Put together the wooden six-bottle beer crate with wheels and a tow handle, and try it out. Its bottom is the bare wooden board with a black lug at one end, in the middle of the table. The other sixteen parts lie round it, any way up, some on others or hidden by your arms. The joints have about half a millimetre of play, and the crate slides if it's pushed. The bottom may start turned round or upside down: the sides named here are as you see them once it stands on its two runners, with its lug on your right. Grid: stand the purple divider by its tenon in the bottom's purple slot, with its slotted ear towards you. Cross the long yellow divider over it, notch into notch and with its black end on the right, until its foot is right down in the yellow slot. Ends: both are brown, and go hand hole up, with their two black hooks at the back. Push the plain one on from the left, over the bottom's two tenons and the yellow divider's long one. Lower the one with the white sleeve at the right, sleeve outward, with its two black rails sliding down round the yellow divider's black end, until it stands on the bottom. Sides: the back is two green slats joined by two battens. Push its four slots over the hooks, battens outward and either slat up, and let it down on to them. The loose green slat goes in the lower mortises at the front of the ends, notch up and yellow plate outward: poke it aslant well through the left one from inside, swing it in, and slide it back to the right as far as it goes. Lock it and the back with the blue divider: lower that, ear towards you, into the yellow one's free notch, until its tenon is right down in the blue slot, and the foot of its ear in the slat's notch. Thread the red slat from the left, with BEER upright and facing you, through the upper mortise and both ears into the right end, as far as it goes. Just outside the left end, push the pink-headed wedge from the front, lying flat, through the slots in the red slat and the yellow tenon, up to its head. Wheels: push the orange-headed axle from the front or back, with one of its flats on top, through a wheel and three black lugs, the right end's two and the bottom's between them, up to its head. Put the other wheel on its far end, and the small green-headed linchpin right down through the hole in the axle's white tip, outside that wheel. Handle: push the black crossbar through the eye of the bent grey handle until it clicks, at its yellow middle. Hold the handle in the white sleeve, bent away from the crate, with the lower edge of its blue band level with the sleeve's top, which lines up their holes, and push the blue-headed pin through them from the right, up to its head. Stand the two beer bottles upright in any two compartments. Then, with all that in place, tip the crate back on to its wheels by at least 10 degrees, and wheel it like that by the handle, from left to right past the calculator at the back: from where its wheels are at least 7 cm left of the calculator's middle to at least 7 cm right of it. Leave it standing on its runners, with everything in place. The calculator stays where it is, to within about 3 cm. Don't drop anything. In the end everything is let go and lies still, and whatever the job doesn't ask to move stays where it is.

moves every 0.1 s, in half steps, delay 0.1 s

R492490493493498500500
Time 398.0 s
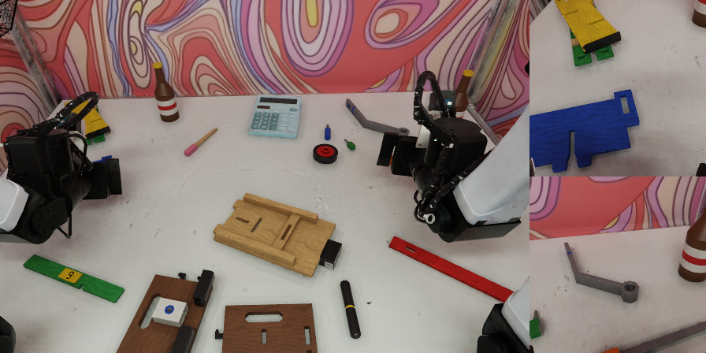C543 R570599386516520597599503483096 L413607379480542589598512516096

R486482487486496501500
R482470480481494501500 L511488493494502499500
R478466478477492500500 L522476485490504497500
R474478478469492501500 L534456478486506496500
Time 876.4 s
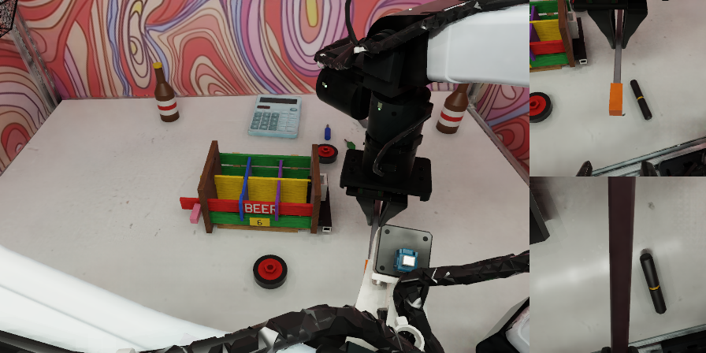C543 R537594329505600497595495469009 L524577289528551581595495470029

R496476491506498506492
R495478493506498506492
R495484497
R496492500
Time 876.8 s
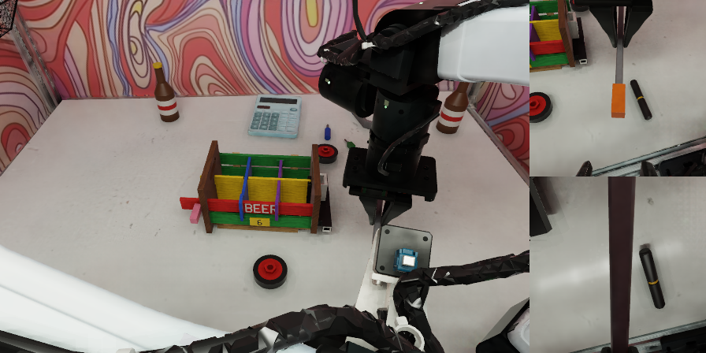C543 R537592328503600499595496470009 L524577289528551581595495470029

R495496504
R495496504
R495496504
R496498502
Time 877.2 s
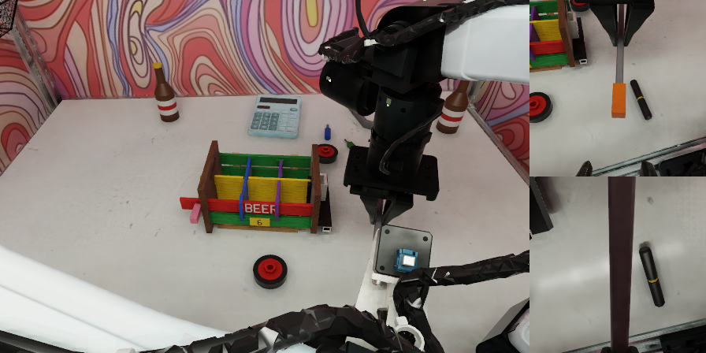C543 R537591328503600499595497470009 L524577289528551581595495470029

hold
hold
hold
L508514526502498501514
L515528550502498501514
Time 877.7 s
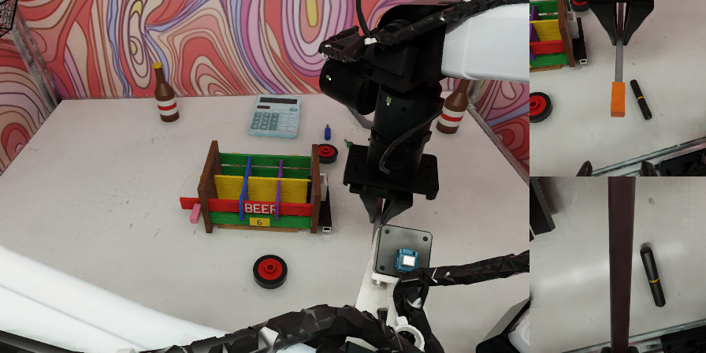C543 R537591328503600499595497470009 L524577289528551581595495470032

L523544569502500501508
L525546577
L530532564501502494500
L528510535500504488500
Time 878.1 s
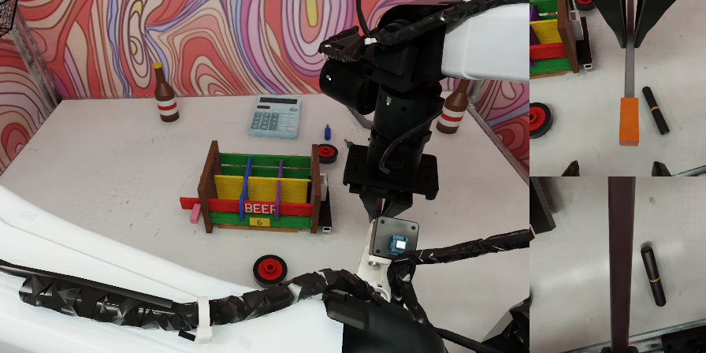C543 R537591328502600499595497470009 L526586299524551583596500472043

L526504527500504488500
L522502526499504490500
L517504531498502492500
L512504530499502495500
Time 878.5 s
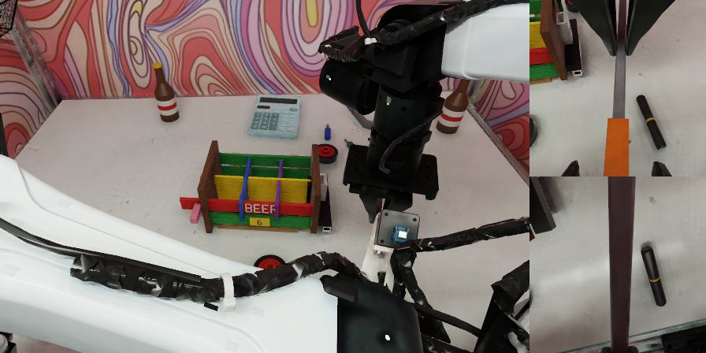C543 R537591328502600499595497470009 L529589304526550582596498471043

L512500523499502495500
L510500519499502495500
L509500517499502495500
L507504520
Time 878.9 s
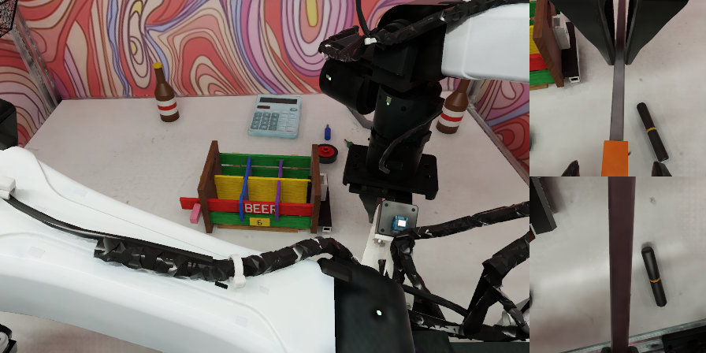C543 R537591328502600499595498470009 L530590307526550582596498471043

L507504520
L506502517
L505500512
L503498506
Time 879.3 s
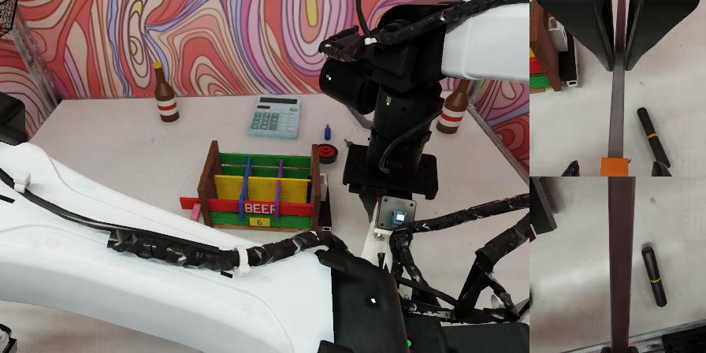C543 R537591328502600499595498470009 L531591309526550582596498471043

L500500504
L500500504
L500500504
L500496504
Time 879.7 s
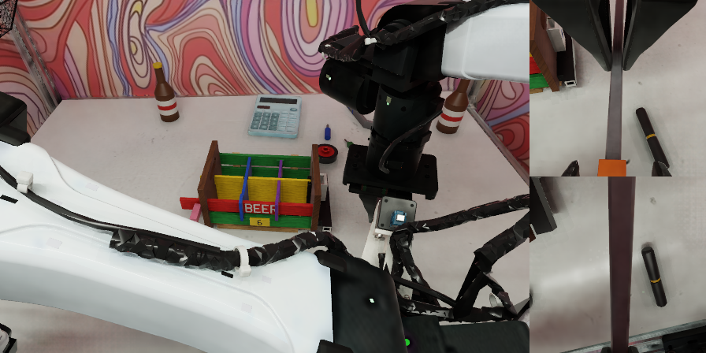C543 R537591328502600499595498470009 L531591310527550582595498470043

L500492504
L499492502
L500494500
hold
